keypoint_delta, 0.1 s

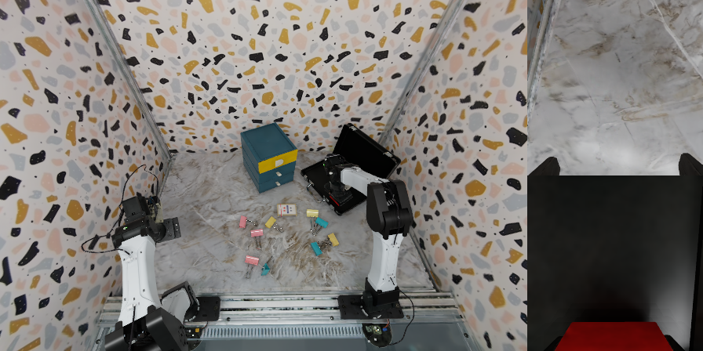R 334 836 559, 28 94 20, 53 2 -85, 60. L -349 712 335, -12 89 44, 96 0 27, 76. Camera 877, 0 77 64, 100 1 0

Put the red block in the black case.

R499503499518500485500496510 L500500500496500498505500501
